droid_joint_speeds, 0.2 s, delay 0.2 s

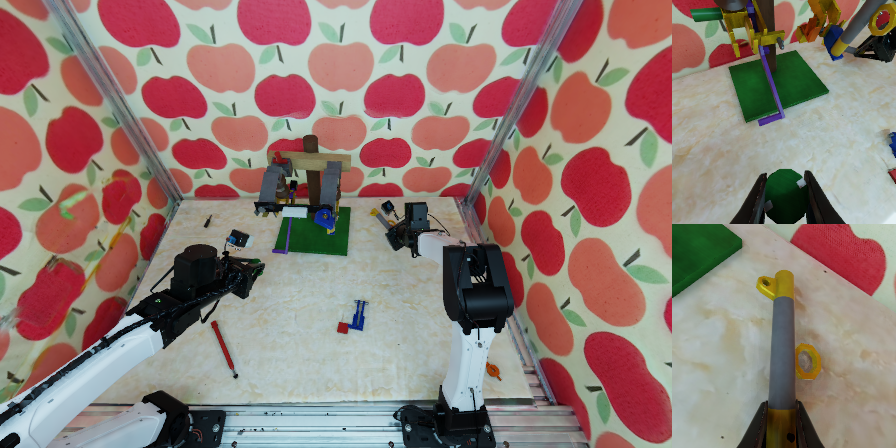R joints 4 120 77 -3 -7 -28, 533 -250 54, 68 16 -71, 46 -85 25, 20. L joints -24 64 42 -11 5 2, 317 149 193, 74 -41 -53, -48 -87 1, 28. Camera -59 -56 798, 65 0 -76, 0 -100 0

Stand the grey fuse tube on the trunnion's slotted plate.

[0.09, -0.52, -0.30, -0.13, 0.06, 0.22, 1.00, -0.30, 0.22, -0.07, 0.30, 0.14, 0.10, 1.00]
